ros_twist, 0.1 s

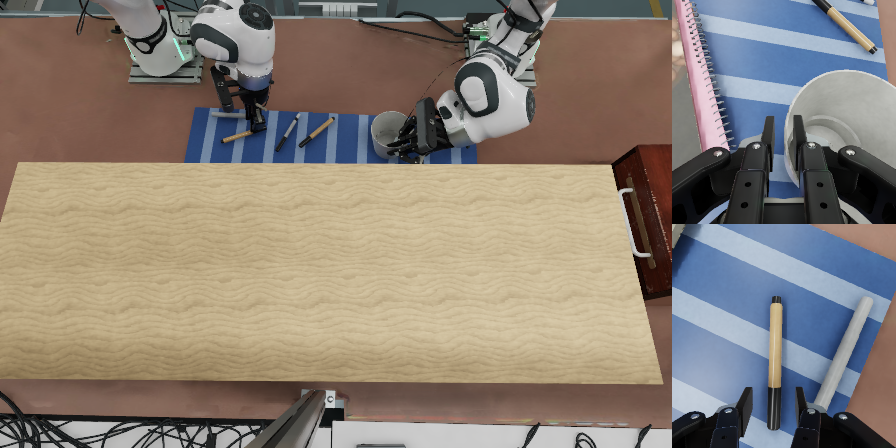R 242 -223 52, 9 -23 -97, -93 -37 0, 40. L 345 167 89, -10 -72 -68, -98 -3 17, 17. Camera 880 27 1034, -32 -1 -95, -1 100 -1

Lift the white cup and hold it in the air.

right_twist: {linear: {x: 0.000, y: 0.000, z: 0.000}, angular: {x: 0.00, y: 0.00, z: 0.00}}
right_gripper: {position: 0.040}
left_twist: {linear: {x: 0.000, y: 0.000, z: 0.000}, angular: {x: 0.00, y: 0.00, z: 0.00}}
left_gripper: {position: 0.000}
